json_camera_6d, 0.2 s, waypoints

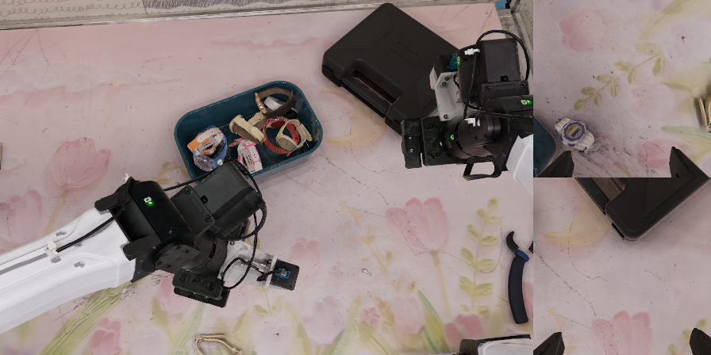R 258 -51 748, -3 2 100, 99 -10 3, 88. L -54 122 701, 24 31 92, -28 93 -25, 67. Camera 813, -2 -42 -91
{"right": {"position": [0.258, -0.051, 0.748], "rotation": [-0.097, -0.995, 0.019, 0.995, -0.096, 0.029], "gripper": 0.088}, "left": {"position": [-0.054, 0.122, 0.701], "rotation": [0.930, 0.199, -0.310, -0.281, 0.928, -0.245], "gripper": 0.067}}

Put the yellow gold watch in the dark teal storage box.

{"right": {"position": [0.258, -0.050, 0.748], "rotation": [-0.097, -0.995, 0.018, 0.995, -0.097, 0.029], "gripper": 0.089}, "left": {"position": [-0.075, 0.198, 0.690], "rotation": [0.873, 0.361, -0.328, -0.462, 0.828, -0.318], "gripper": 0.067}}
